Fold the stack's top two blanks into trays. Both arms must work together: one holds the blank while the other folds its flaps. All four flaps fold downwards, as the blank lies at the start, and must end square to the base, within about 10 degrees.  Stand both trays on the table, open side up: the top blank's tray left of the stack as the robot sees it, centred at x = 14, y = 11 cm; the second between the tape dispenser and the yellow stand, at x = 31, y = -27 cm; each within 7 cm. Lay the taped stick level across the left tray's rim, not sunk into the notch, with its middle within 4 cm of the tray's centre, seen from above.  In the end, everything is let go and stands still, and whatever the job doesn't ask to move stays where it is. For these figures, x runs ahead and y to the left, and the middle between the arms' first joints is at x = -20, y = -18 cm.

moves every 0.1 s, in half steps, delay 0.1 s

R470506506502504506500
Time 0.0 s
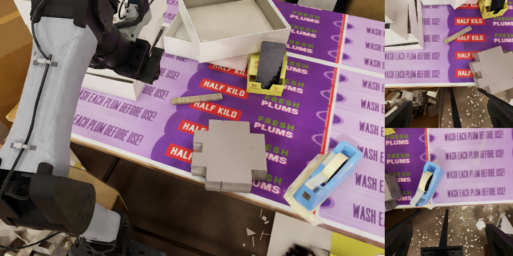C553 R600613319516590540592501461092 L471610370518587546593499464093

R442512510502510512500
R422516513504516516500
R446506505506518511500
R446506505506522511493
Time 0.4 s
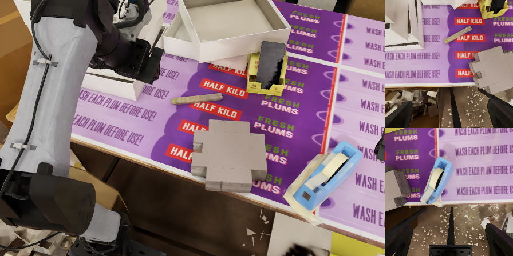C553 R590616321510591540592506462092 L471610370518587546593499464093

R439512507505524513493
R425516510506526517500
R450510503505524513500
R450510503505526513500
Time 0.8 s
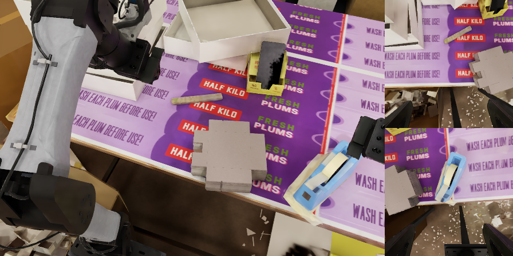C553 R579618324507591541589513457086 L471610370518587546593499464093

R443512506505526513500
R427518509505526515500
R453512504504524511500
R455514504505526513493
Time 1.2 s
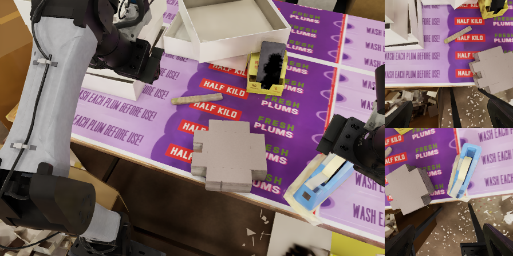C553 R568621325503591541585519451086 L471610370518587546593499464093

R447516506507528512493
R431520508506526517500
R455514504505524513500
R457514505505526513500
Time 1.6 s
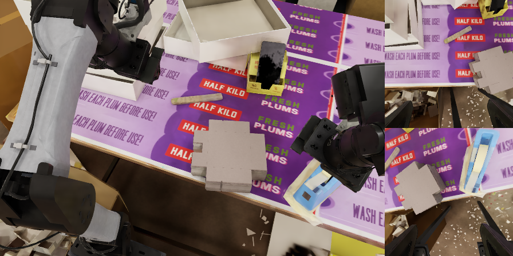C553 R557624327500590543580526446079 L471610370518587546593499464093

R446520509505526513500
R432526512504526516500
R456522507502524510500
R458526509500524511492
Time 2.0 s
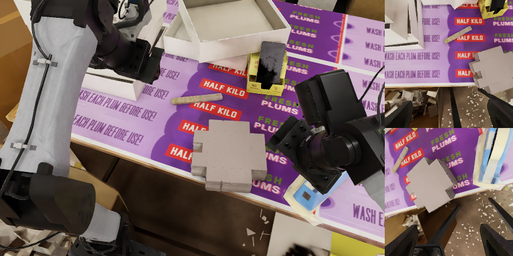C553 R546627329496589545573534441079 L471610370518587546593499464093

R449528512502524512492
R433536514503524514500
R456530507500522511500
R458530509500524511500
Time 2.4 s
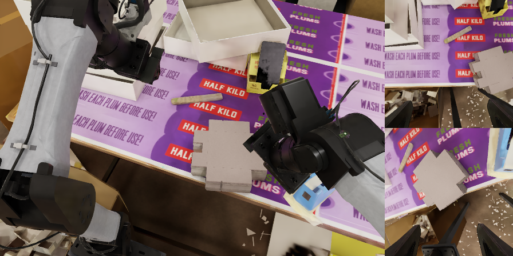C553 R536631331493588547566539436072 L471610370518587546593499464093

R451530511502524512500
R435540513503524514500
R458534507499522509500
R460536508499522509493
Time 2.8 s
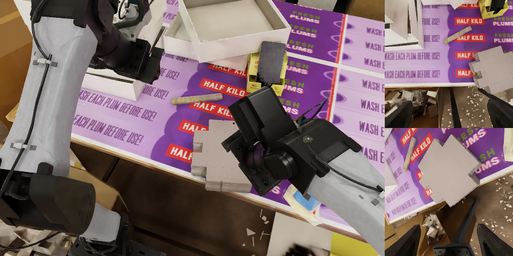C553 R525636332489587548558545432072 L471610370518587546593499464093

R453536511504522511493
R438546512502522512500
R462540505500520506500
R464540507501522508500
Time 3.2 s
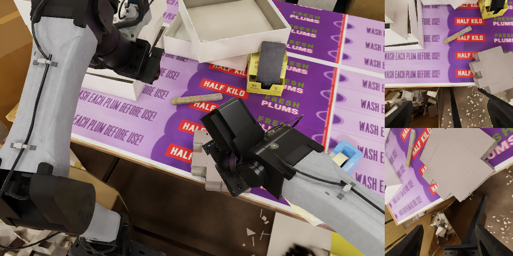C553 R515641334487585550550550429065 L471610370518587546593499464093

R457542509504522511500
R444554510503522514500
R465546504498518507500
R470550505498520507492
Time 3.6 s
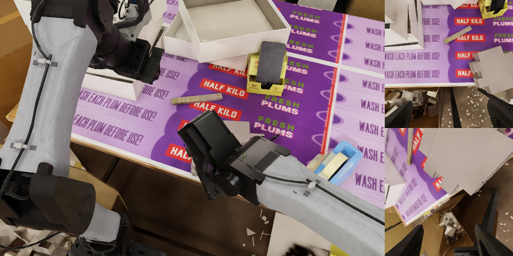C553 R506648336484583553541554427065 L471610370518587546593499464093

R463552509504522511493
R453568506504522511500
R477556500499518504500
R494560500500518506500
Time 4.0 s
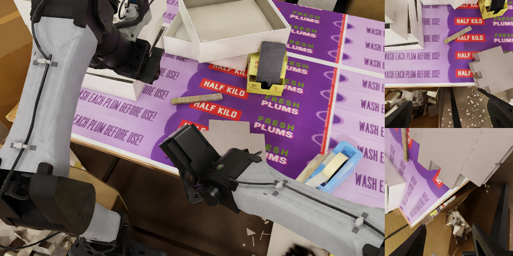C553 R498656337482581555531558425058 L471610370518587546593499464093

R502558506505518509500
R507566502503518508500
R524560496503514501500
R533540497506510498500
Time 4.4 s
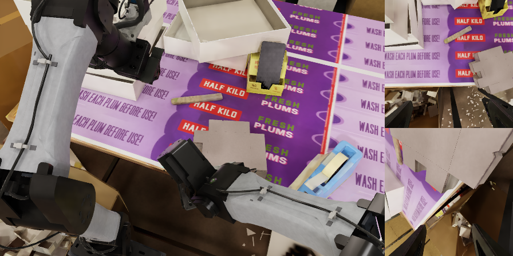C553 R496664338480579558522561424058 L471610370518587546593499464093

R535528498507506495500
R532514501508506497500
R525500504508504497500
R525492506508504499500
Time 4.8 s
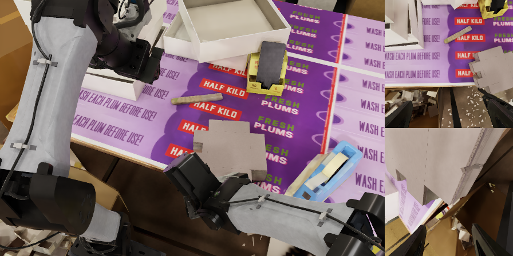C553 R500671336482579559521562424058 L471610370518587546593499464093

R524488508510502498500
R528492507510502498500
R528494507509502497500
R528494507509502497500
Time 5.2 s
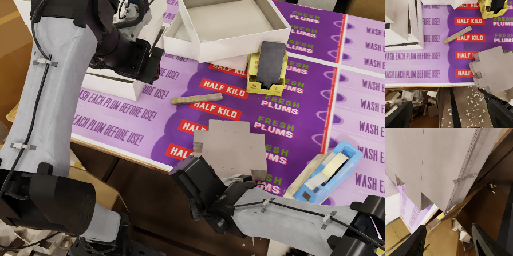C553 R502672336481577561520563425058 L471610370518587546593499464093

R522490507509502497500
R517488507508502497500
R513486508508502497500
R512486509506502498500
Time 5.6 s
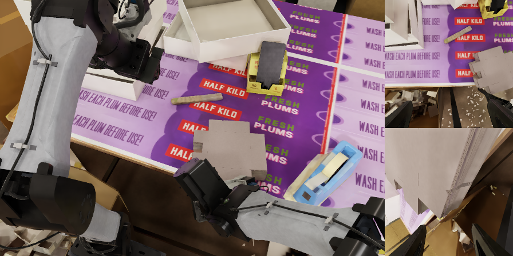C553 R503673336482577561520564426058 L471610370518587546593499464093

R512486509506502498500
R512486509506502498500
R510488505506502498500
R507494502
R504500501
